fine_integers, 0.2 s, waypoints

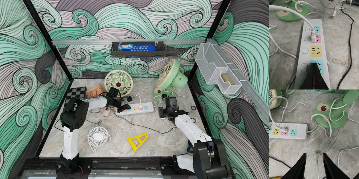R 331 -248 108, 61 11 -78, 18 -98 1, 41. L 390 -6 44, 9 -75 -65, -99 -11 -1, 0. Camera -128 -68 867, 65 2 -76, 1 -100 -2
33126,-24821,10780,-29052,-2692,-10161,4149,38962,-631,4427,18204,-16326,8392,0

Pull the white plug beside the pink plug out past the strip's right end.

34187,-17830,12860,-28981,-2192,-10522,4208,38464,-261,3583,18653,-16161,7807,0
